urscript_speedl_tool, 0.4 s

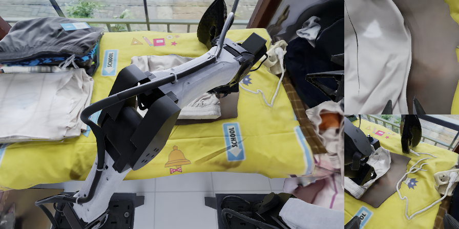R 344 311 255, -47 54 70, 84 2 55, 91. L 147 504 332, 6 92 38, 100 -6 -2, 22. Camera 562, -1 91 41, 100 1 0

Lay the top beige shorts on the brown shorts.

speedl(in_tool([0.000, 0.000, 0.000, 0.00, 0.00, 0.00]), a=5) # right
rq_move(0) # right
speedl(in_tool([0.026, 0.010, -0.052, 0.00, 0.11, -0.01]), a=5) # left
rq_move(156) # left
